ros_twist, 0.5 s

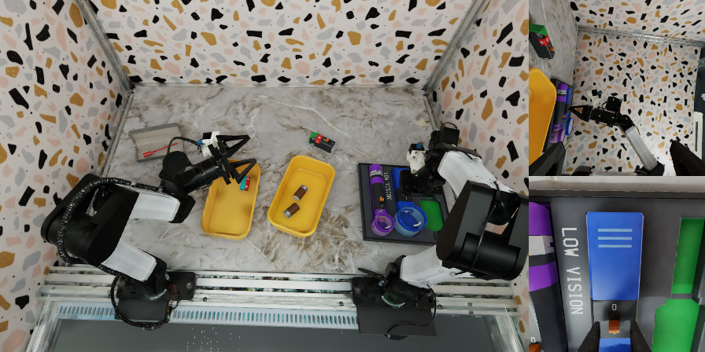R 271 -387 60, 19 -3 -98, -6 -100 2, 26. L 303 69 208, 51 -86 6, 9 13 99, 89. Camera -136 0 842, 50 3 -87, 3 -100 -2

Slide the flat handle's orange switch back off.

right_twist: {linear: {x: -0.002, y: 0.001, z: -0.005}, angular: {x: 0.00, y: 0.00, z: 0.00}}
right_gripper: {position: 0.025}
left_twist: {linear: {x: 0.000, y: 0.000, z: 0.000}, angular: {x: 0.00, y: 0.00, z: 0.00}}
left_gripper: {position: 0.090}
